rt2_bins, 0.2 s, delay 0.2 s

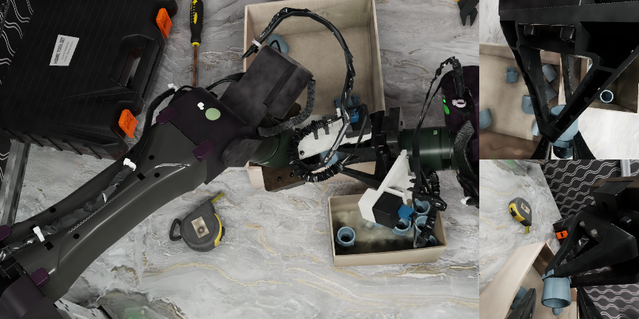R 273 -19 170, 4 96 -28, 39 24 89, 42. L 269 14 170, 16 -46 -87, -98 -20 -8, 22. Camera -1 -5 868, 35 16 -92, 6 -99 -15

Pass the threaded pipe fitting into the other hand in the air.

0 128 128 127 128 127 128 222 128 128 128 127 128 128 223
